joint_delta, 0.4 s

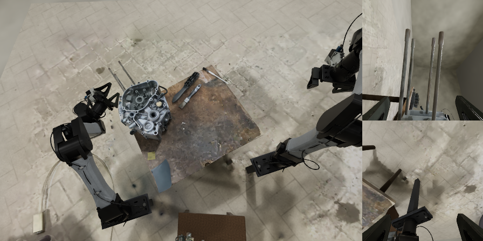R joints -45 93 91 -90 0 -15, 191 -534 196, -2 2 -100, -51 -86 -1, 88. L joints 7 146 74 69 54 -93, 557 271 46, 68 -73 -3, 9 4 100, 89. Camera 1 31 865, 34 -4 -94, -30 -95 -7

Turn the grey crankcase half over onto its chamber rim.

R465518551479485431501 L500500500500500500501
